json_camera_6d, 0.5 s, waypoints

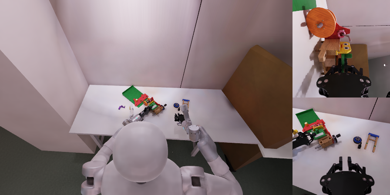R 240 134 1094, -19 -33 93, 97 -18 13, 14. L 42 90 1269, 75 -53 39, -2 -61 -79, 6. Camera 1109, -1 -63 -78
{"right": {"position": [0.240, 0.134, 1.094], "rotation": [-0.120, -0.927, -0.355, 0.975, -0.178, 0.134], "gripper": 0.014}, "left": {"position": [0.042, 0.090, 1.269], "rotation": [-0.663, -0.584, 0.469, -0.020, -0.612, -0.791], "gripper": 0.006}}

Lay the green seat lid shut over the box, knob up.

{"right": {"position": [0.240, 0.134, 1.094], "rotation": [-0.120, -0.927, -0.355, 0.975, -0.178, 0.134], "gripper": 0.014}, "left": {"position": [0.044, 0.089, 1.274], "rotation": [-0.656, -0.586, 0.476, -0.028, -0.611, -0.791], "gripper": 0.000}}
